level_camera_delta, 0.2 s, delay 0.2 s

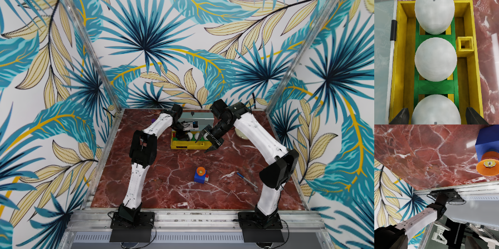R 76 631 373, -61 76 -23, 68 35 -64, 58. L 20 814 553, 58 81 0, -1 0 -100, 58. Camera 889, 1 78 62, 100 -1 0

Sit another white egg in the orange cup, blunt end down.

R500500500500500500501 L501500500500500500495
